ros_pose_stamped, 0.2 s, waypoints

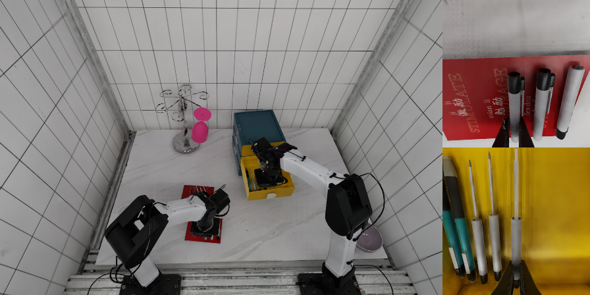R 345 -118 108, 13 1 -99, 10 -100 1, 9. L 180 122 16, -1 0 -100, -13 -99 0, 9. Camera -125 73 906, 64 -1 -77, -1 -100 1
right_pose: {position: {x: 0.3450, y: -0.1182, z: 0.1076}, orientation: {x: 0.997, y: 0.049, z: 0.066, w: 0.000}}
right_gripper: {position: 0.0089}
left_pose: {position: {x: 0.1803, y: 0.1221, z: 0.0158}, orientation: {x: -0.998, y: 0.067, z: 0.006, w: 0.001}}
left_gripper: {position: 0.0086}

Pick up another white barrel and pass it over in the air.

right_pose: {position: {x: 0.3430, y: -0.1180, z: 0.1017}, orientation: {x: 0.997, y: 0.049, z: 0.061, w: -0.002}}
right_gripper: {position: 0.0000}
left_gripper: {position: 0.0000}
